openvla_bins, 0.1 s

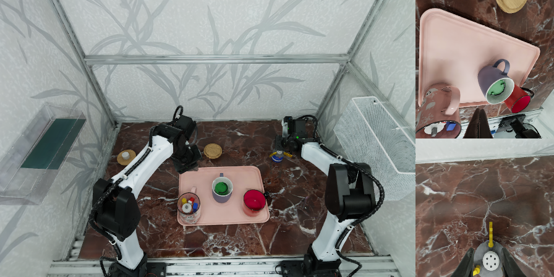R 342 18 998, 0 -3 100, 100 4 0, 29. L -46 114 828, 35 53 77, 87 -48 -7, 0. Camera 889, 0 -64 -77

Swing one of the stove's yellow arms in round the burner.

128 128 128 128 128 127 80 128 128 128 128 128 128 0
